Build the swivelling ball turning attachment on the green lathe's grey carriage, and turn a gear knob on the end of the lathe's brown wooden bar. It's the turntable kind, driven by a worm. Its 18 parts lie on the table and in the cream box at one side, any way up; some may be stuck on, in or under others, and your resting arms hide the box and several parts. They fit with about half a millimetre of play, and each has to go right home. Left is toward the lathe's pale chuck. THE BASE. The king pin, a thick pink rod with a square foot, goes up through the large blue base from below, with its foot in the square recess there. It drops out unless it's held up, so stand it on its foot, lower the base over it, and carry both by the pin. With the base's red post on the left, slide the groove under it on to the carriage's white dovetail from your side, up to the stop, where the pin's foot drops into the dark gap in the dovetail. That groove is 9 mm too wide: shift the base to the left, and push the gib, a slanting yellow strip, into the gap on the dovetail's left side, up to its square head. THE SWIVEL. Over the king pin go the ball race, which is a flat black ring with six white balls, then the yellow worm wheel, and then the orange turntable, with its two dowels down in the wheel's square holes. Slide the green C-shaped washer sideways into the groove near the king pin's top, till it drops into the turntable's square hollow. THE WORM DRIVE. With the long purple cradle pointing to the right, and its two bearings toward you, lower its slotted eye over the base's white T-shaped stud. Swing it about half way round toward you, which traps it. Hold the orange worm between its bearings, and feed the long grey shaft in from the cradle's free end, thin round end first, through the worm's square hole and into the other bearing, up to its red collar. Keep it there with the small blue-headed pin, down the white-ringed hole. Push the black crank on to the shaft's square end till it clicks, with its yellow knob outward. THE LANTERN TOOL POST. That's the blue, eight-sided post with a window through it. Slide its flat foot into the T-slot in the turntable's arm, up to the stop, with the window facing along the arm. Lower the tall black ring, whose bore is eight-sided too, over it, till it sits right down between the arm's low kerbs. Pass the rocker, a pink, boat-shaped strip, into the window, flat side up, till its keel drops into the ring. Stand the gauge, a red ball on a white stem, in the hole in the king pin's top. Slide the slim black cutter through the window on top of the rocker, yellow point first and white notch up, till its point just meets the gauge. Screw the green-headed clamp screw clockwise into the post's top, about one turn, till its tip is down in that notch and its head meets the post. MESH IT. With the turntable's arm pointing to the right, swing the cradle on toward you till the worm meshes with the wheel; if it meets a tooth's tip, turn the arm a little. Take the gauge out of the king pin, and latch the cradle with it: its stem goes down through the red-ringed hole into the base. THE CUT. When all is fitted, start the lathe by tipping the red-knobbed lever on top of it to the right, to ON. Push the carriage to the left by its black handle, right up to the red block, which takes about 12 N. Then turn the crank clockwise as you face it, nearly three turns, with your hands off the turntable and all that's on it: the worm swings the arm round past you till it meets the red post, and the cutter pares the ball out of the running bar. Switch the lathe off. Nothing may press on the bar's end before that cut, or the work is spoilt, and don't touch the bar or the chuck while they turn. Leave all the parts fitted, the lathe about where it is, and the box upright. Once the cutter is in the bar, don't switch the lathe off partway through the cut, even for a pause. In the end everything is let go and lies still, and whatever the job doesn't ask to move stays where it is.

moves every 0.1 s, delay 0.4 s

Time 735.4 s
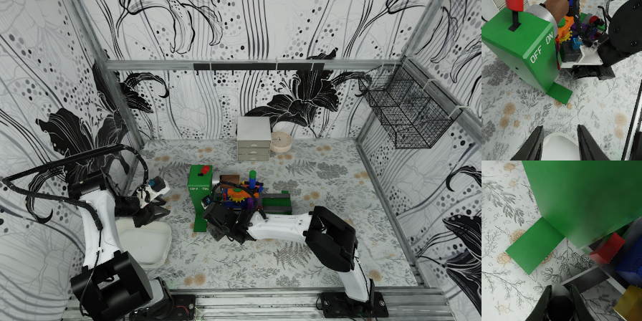C550 R476708348462579548574495567021 L440666339564569534546501411034

R458497503508494512490
R458497503508494512490
R458497503508494512490
R458498503508494512490
R458497503508494512490
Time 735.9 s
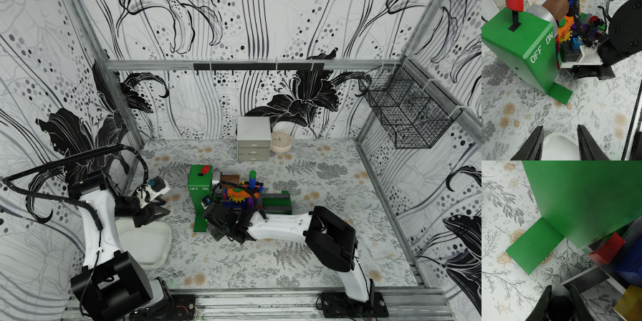C550 R476708348462579548574495567021 L440666339564569534546501411034

R458497503508494512490
R458497503508494512490
R458497503508494512490
R458497503508494512490
R458497503508494512490
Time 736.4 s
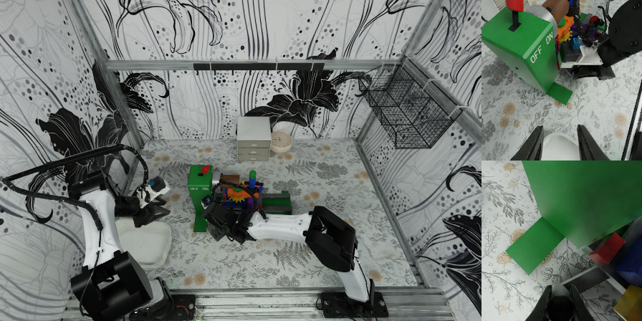C550 R476708348462579548574495567021 L440666339564569534546501411034

R458497503508494512490
R458497503508494512490
R458497503508494512490
R458497503508494512490
R458498503508494512490
